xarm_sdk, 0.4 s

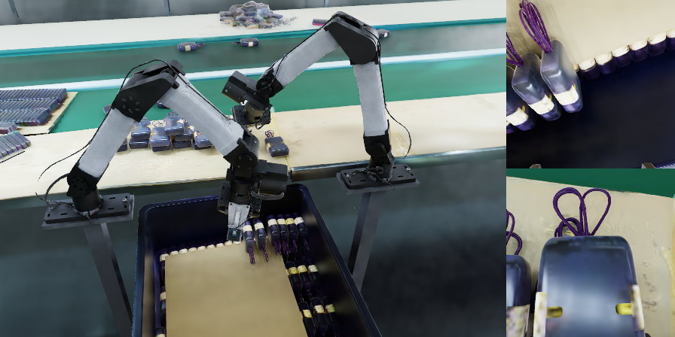R 276 -63 60, 68 6 -73, 12 -99 3, 60. L -35 12 -27, 36 1 -93, 28 95 12, 60. Camera -813 116 697, 79 -14 -60, -18 -98 0
right.set_servo_cartesian([276.0, -62.8, 60.2, 177.8, -43.0, 8.2])
right.set_gripper_position(543)
left.set_servo_cartesian([-34.8, 12.3, -26.9, 172.8, 20.1, 161.3])
left.set_gripper_position(536)

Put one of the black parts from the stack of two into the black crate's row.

right.set_servo_cartesian([229.3, -49.8, 109.9, 180.1, -37.1, 14.5])
right.set_gripper_position(428)
left.set_servo_cartesian([-38.8, 30.8, 1.6, 167.7, 28.0, 151.1])
left.set_gripper_position(540)
